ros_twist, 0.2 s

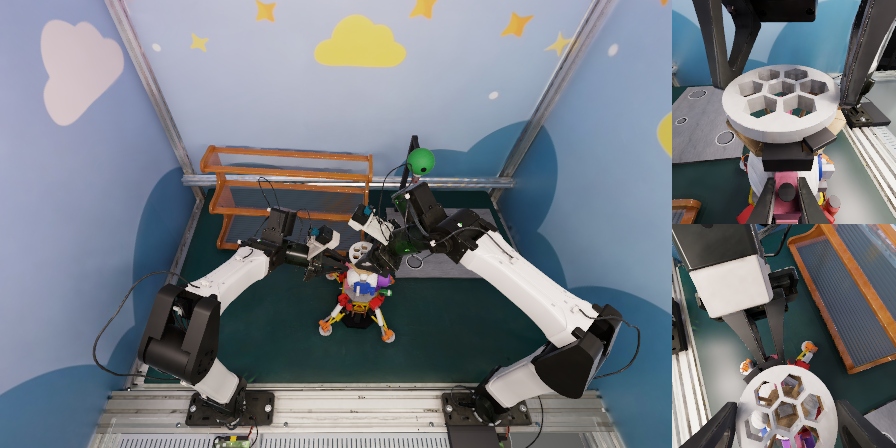R 271 -8 287, 25 63 -73, 92 -39 -2, 69. L 273 39 228, -10 -97 -24, -100 10 1, 16. Camera -138 74 882, 64 -2 -77, 0 -100 2

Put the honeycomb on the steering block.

right_twist: {linear: {x: -0.004, y: -0.006, z: 0.000}, angular: {x: 0.01, y: -0.01, z: 0.00}}
right_gripper: {position: 0.056}
left_twist: {linear: {x: 0.000, y: 0.000, z: 0.000}, angular: {x: 0.00, y: 0.00, z: 0.00}}
left_gripper: {position: 0.011}
